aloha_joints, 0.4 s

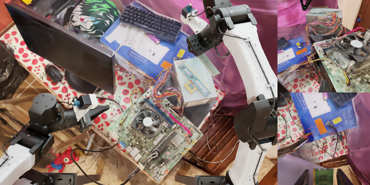R joints 12 122 118 -71 -6 -21, 455 -193 488, 22 16 -96, 55 -83 -1, 41. L joints -20 62 21 15 45 18, 236 98 482, 36 -88 -32, -92 -38 1, 0. Camera 55 -10 1207, 31 1 -95, 2 -100 0
[-0.348, 1.082, 0.360, 0.255, 0.780, 0.323, 0.00, 0.210, 2.126, 2.055, -1.245, -0.103, -0.364, 0.43]

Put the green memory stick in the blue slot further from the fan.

[-0.348, 1.082, 0.360, 0.255, 0.780, 0.323, 0.00, 0.211, 2.122, 2.056, -1.247, -0.101, -0.359, 0.21]
